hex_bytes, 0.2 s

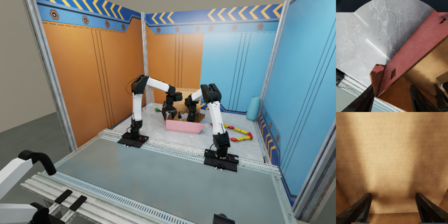R 193 617 1142, -2 100 3, 24 -3 97, 80. L 8 539 1118, -4 100 0, 91 3 41, 64. Camera 634, 0 39 92, 100 0 0

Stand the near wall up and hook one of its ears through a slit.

80080080080080080F2517E680B8097E980299E678
